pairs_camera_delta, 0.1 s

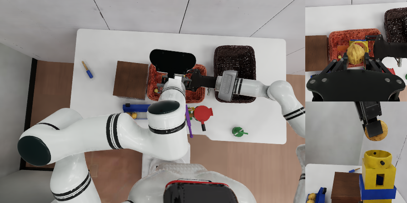R 122 -94 705, -87 -19 45, 18 -98 -7, 44. L 80 -79 569, 17 -36 92, 98 16 -12, 27. Camera 955, -1 -8 -100

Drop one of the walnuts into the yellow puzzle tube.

R: rotation rx=+0.1 ry=+0.0 rz=+0.0 grip=-44 | L: position x=+4 y=-3 z=+7 rotation rx=+0.0 ry=+0.0 rz=+0.2 grip=-27
